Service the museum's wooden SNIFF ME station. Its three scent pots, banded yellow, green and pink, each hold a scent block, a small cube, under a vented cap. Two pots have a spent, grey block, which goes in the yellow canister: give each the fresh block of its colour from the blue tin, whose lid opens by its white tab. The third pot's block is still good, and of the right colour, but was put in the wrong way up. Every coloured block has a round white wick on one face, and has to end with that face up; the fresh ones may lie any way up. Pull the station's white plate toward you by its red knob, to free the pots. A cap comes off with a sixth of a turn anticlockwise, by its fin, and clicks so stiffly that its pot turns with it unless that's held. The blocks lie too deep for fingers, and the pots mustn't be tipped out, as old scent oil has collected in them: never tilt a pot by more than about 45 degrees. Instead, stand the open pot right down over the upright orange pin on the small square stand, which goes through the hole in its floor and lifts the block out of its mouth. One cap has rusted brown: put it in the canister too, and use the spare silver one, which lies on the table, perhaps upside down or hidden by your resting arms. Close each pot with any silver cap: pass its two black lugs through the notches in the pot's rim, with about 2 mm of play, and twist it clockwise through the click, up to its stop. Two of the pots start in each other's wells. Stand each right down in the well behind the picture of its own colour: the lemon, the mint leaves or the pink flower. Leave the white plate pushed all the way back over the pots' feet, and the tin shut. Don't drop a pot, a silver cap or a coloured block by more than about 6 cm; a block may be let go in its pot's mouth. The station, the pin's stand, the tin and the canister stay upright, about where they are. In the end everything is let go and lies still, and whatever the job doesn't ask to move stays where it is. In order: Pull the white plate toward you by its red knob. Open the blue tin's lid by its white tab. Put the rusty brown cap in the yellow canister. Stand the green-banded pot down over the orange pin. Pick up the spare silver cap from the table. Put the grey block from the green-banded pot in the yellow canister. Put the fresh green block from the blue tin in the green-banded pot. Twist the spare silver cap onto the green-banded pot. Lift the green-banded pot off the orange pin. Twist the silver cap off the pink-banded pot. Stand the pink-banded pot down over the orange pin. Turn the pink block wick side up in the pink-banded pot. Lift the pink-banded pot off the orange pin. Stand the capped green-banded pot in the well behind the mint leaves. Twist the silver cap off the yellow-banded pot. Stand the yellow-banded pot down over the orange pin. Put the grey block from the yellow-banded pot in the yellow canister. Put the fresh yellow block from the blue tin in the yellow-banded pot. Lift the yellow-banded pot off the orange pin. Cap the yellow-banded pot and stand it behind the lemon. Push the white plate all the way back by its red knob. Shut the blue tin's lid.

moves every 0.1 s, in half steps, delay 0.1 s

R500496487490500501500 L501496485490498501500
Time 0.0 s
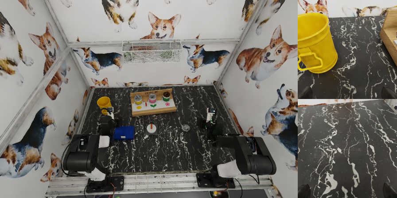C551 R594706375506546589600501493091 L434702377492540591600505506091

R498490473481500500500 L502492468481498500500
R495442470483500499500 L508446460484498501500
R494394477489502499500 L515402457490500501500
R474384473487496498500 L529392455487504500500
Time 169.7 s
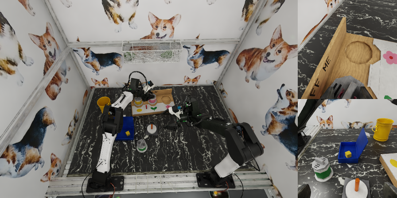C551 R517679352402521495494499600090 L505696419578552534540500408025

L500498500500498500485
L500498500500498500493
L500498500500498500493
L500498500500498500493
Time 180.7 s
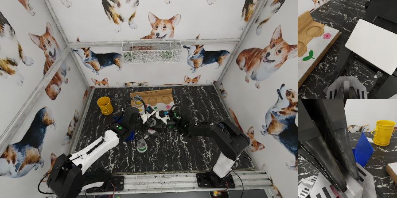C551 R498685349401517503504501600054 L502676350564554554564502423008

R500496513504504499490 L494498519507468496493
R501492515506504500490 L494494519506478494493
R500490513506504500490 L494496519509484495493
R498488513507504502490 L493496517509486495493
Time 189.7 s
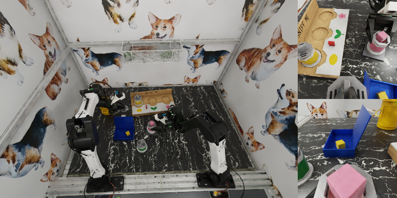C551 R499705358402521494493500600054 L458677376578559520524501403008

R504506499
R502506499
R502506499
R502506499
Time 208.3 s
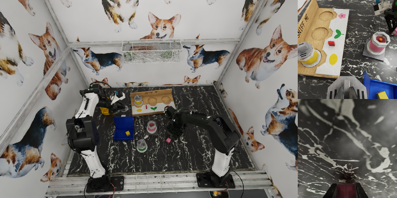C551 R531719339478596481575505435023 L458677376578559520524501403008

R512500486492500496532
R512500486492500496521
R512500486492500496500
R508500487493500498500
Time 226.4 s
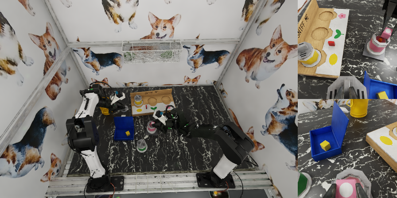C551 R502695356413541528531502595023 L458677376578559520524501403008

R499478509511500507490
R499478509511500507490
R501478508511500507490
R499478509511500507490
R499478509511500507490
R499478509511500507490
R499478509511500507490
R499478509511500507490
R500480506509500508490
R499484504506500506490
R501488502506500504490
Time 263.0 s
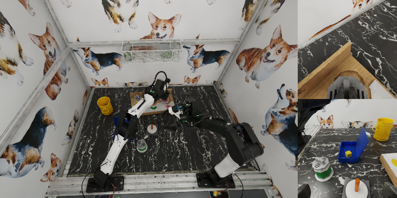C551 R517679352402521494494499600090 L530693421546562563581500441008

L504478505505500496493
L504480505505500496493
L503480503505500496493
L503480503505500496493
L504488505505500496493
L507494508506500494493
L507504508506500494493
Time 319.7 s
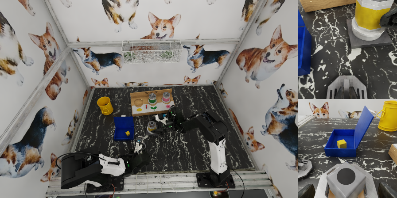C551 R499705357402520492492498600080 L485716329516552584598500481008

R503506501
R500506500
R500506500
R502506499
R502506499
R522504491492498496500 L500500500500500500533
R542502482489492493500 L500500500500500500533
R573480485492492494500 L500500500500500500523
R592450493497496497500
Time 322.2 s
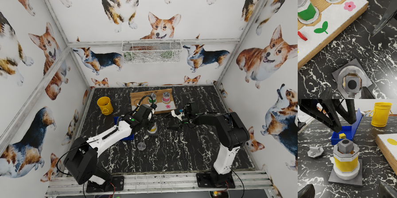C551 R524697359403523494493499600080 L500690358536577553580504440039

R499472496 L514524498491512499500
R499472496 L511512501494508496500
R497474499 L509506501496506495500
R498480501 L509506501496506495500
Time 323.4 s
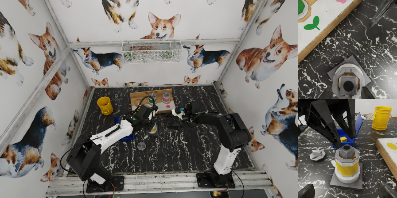C551 R524694359403521492492499600080 L501693357538579548577502436039

L507506502
L507504502
L505500503
L505498503
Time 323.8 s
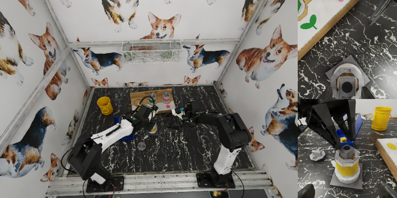C551 R524693359403521492492499600080 L501694357539580546576500435039

L505498503
L503498503
L503498503
L503498503
L503498503
L503498503
L503498503
L503498503
L503498503
L503498501
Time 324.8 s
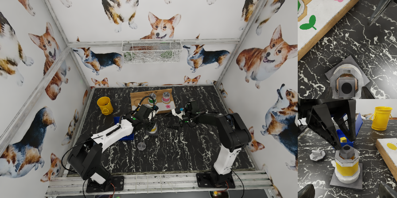C551 R524693359403521492492499600080 L502694357539580546576500435039

L503496501
L503496501
L503496501
L504498505
L507502508503500497500
L507508508
L504512507
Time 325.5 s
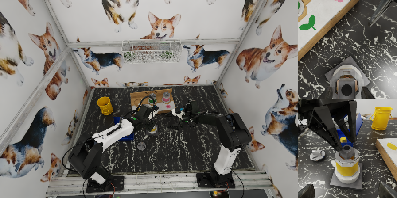C551 R524693359403521492492499600080 L502694358540579547576500435039

L500522500500500500500
L496530495
L497524497
L497514497
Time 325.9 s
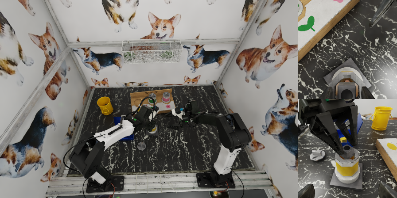C551 R524693359403521492492499600080 L503697358540579547576500435039

L500506500498500501473
L499504498498500501473
L497504499498500501485
L497504499499500503490
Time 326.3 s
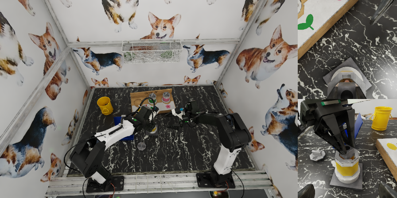C551 R524693359403521492492499600080 L503698358540579547576500435023

L497504499499500503490
L497504499498500501490
L497504499
L497504499
L491490490494500506490
L486474482490500508490
L489442485492500507490
L493410492
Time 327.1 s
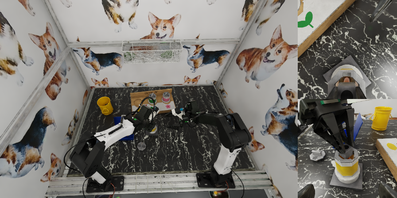C551 R524693359403521492492499600080 L502696357538581544576500435023

L468404512500490500490
L437412525499480498490
L389442540494466502490
L365464550490460503490
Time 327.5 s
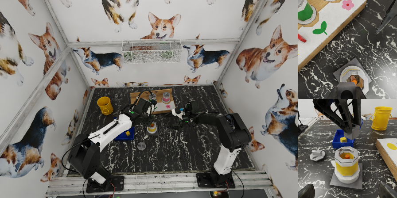C551 R524693359403521492492499600080 L497685362536581547580499440023

L354472556490456503490
L355476558490456501490
L359478559488454502490
L364486559486454502490
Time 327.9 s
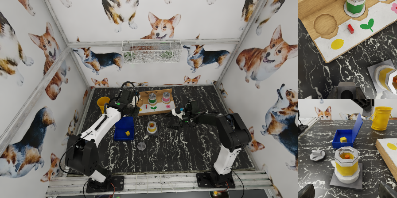C551 R524693359403521492492499600080 L472681374522583552593499462023

L363494557484454503490
L362494553484454503490
L360492554484452503490
L359490552484450503490
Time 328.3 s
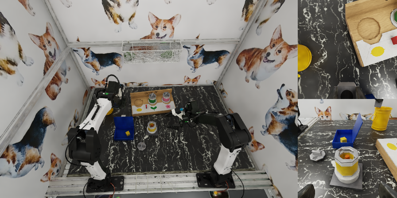C551 R524693359403521492492499600080 L446680387507586550599498489023

L364488555486454502490
L369488557489456504490
L390492549490468503490
L409498538492478502490
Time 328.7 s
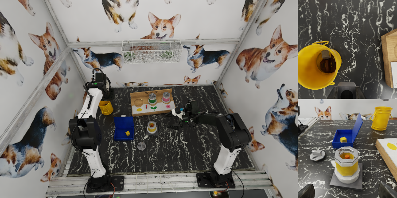C551 R524693359403521492492499600080 L425678401496587549599499511023

L428508525494486502490
L438512522499490503490
L458520514499494503490
L474524511
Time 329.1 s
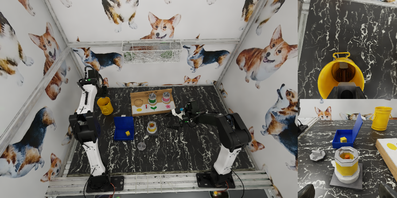C551 R524693359403521492492499600080 L413681405492588547598499519023

L489524512
L495528512505500503490
L497550505
L498564501499500503490
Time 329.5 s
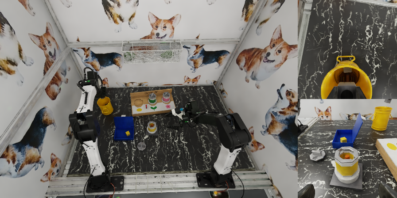C551 R524693359403521492492499600080 L412686406492588547598499519023

L499554496499500503490
L499544496501500502490
L499526498
L499508498
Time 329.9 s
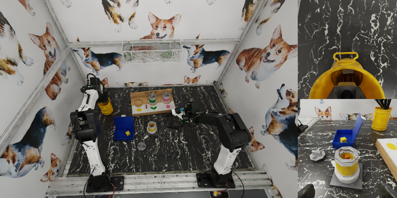C551 R524693359403521492492499600080 L412696404492589544598499519023

L499490504
L499490503
L499492498
L501492496
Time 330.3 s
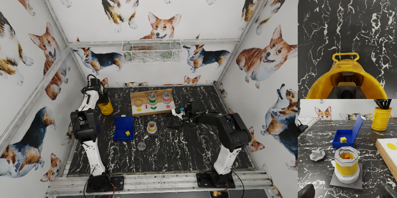C551 R524693359403521492492499600080 L412697405492589545598499519023

L501492496
L501492496
L501494496
L501494496
L501492496
L501494496
L501494496
L501492496
L501494496
L501494496
L501494496
L501492496
L501492496
L501494496
L501494496
L501494496
L501492496
L501494496
L501494496
L501494496
L501494496
L501494496
L501492496
L501492497
L501490497
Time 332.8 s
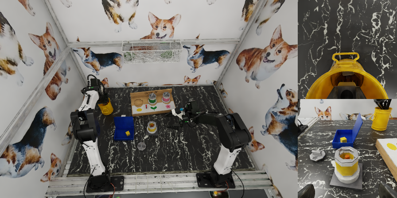C551 R524693359403521492492499600080 L412697405492589545598499519023

L501490497
L501490497501500502514
L502488499501500502511
L502488499503500501508
L500486500
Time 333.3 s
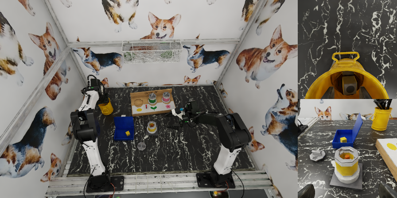C551 R524693359403521492492499600080 L412698405492589545598499519034

L500488500
L500486500
L502486499
L502486499
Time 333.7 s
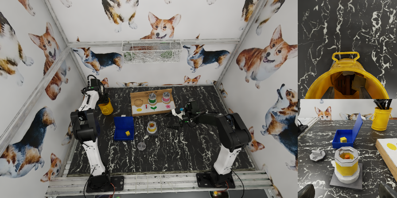C551 R524693359403521492492499600080 L412698405492589545598500519034

L504470486496500499500
L506454473489500497500
L506420473489500497500
L504392480494500500500
L503384491498502501500
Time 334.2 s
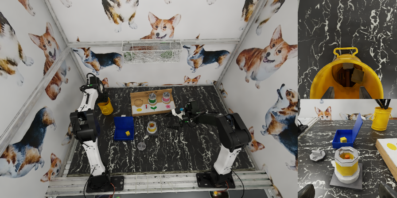C551 R524693359403521492492499600080 L413691403492590543598500519034

L501392497499506503500
L515426487496518506507
L527468474488530508507
L561532428470546510505
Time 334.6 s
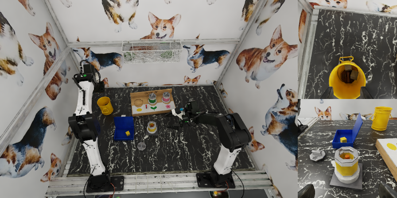C551 R524693359403521492492499600080 L413669405491586550599503513040

L584550397464560512500
L608554372462572512500
L614534372470576512500
L610526380475578512500
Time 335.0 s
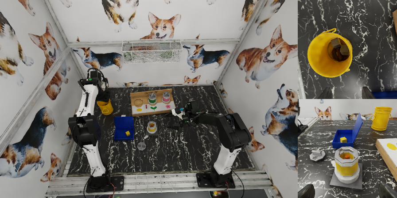C551 R524693359403521492492499600080 L427680387499595531598508481041

L608532381475578512500
L606540381470578512500
L603546376468576512500
L602544387473574513500
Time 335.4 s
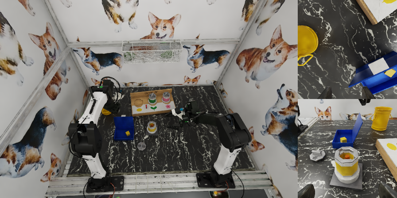C551 R524693359403521492492499600080 L445686369503598518581508442041

L602544393477572514500
L583556414482558510500
L563574429486546509500
L528582457489526506500
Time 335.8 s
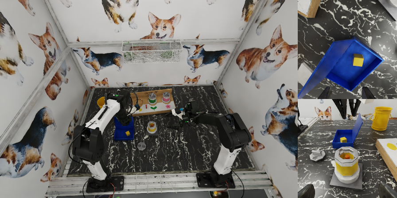C551 R524693359403521492492499600080 L460694354503600506558503419041

L506578479493512504500
L496560501
L496552508
L493548504497500503500
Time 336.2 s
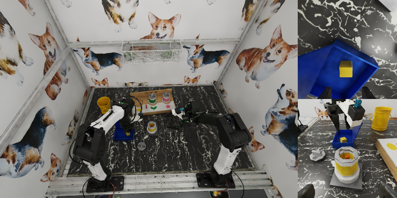C551 R524693359403521492492499600080 L462706350501600504551503414041

L489550497493500504500
L487538494491498505500
L490526495490498503500
L492516494492498502500
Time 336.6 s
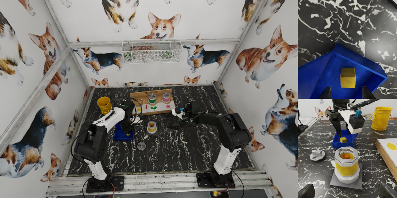C551 R524693359403521492492499600080 L462710351501600504551503414041

L493512492492500502500
L495512491492500502500
L494512489492498502500
L494512489490498503500
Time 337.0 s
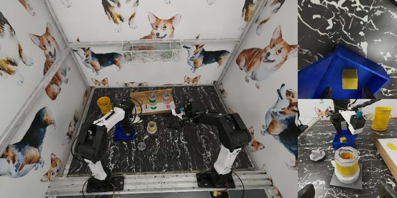C551 R524693359403521492492499600080 L462710352501600504551503414041

L494512487490498503500
L494512487490498503500
L494512487490498503500
L494512487490498503500
L494512487490498503500
L494510487490498503500
L494506489492498502500
